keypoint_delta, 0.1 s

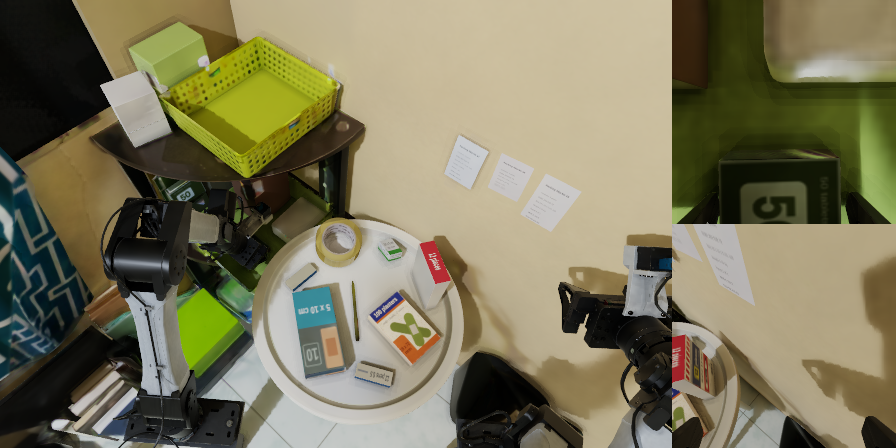R 397 566 244, 4 55 83, 100 0 -5, 95. L -200 938 515, 27 91 31, 77 -1 -64, 77. Camera 960, 1 84 53, 100 -1 0

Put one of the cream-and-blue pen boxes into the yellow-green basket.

L500500501503499496496500502
